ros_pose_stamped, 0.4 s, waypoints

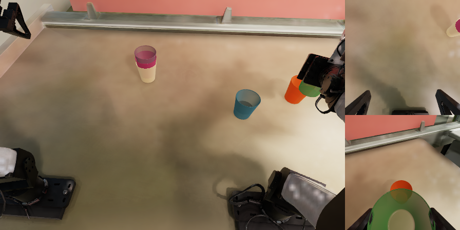R 311 -444 211, 82 -36 -44, -40 -92 0, 78. L 271 353 307, 44 0 -90, 1 -100 0, 95. Camera -142 -65 562, 61 4 -79, 7 -100 0
right_pose: {position: {x: 0.3109, y: -0.4444, z: 0.2109}, orientation: {x: 0.831, y: -0.175, z: 0.517, w: 0.106}}
right_gripper: {position: 0.0781}
left_pose: {position: {x: 0.2708, y: 0.3533, z: 0.3070}, orientation: {x: -0.974, y: -0.006, z: -0.227, w: 0.000}}
left_gripper: {position: 0.0946}

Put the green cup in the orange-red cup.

right_pose: {position: {x: 0.3942, y: -0.4794, z: 0.1986}, orientation: {x: 0.819, y: -0.168, z: 0.537, w: 0.110}}
right_gripper: {position: 0.0677}
